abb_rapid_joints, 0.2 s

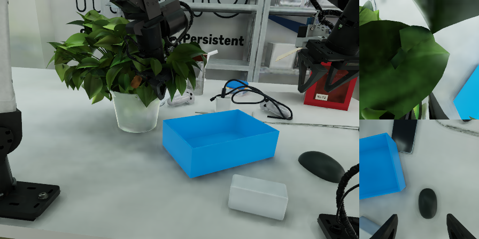R joints 11 64 60 -63 -4 -9, 240 -254 178, 37 14 -92, 35 -94 0, 63. L joints -37 97 72 -43 -12 -4, 331 102 114, 42 -6 -91, -47 -87 -16, 22. Camera -296 -18 281, 93 9 -35, 11 -99 4
T_ROB_R: MoveAbsJ [10.5,63.6,59.6,-62.9,-3.9,-9.0], vmax, fine, tool0;
T_ROB_R: g_MoveTo 63.5;
T_ROB_L: MoveAbsJ [-37.4,96.8,72.1,-43.2,-11.9,-4.4], vmax, fine, tool0;
T_ROB_L: g_MoveTo 21.6;

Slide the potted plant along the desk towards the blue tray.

T_ROB_R: g_MoveTo 62.4;
T_ROB_L: MoveAbsJ [-37.2,96.6,72.1,-42.8,-12.7,-3.6], vmax, fine, tool0;
T_ROB_L: g_MoveTo 56.2;
